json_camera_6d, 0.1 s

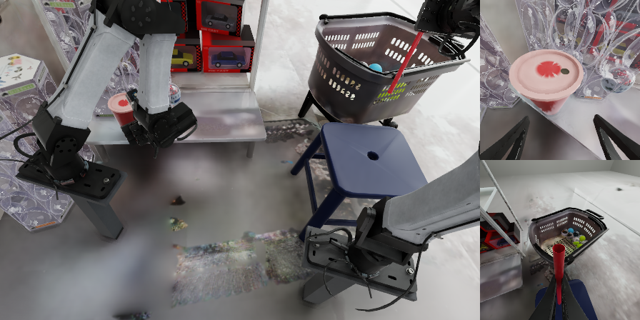R 394 -292 543, 17 -38 91, 97 24 -8, 9. L -306 -119 818, -58 -32 75, 77 -50 39, 94. Camera 690, 9 -62 -78
{"right": {"position": [0.394, -0.292, 0.543], "rotation": [0.186, -0.892, -0.413, 0.968, 0.239, -0.081], "gripper": 0.009}, "left": {"position": [-0.306, -0.119, 0.818], "rotation": [-0.251, -0.804, -0.540, 0.775, -0.501, 0.386], "gripper": 0.094}}

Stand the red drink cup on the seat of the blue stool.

{"right": {"position": [0.394, -0.292, 0.543], "rotation": [0.186, -0.891, -0.414, 0.968, 0.239, -0.080], "gripper": 0.000}, "left": {"position": [-0.320, -0.117, 0.806], "rotation": [-0.179, -0.818, -0.546, 0.766, -0.464, 0.445], "gripper": 0.095}}
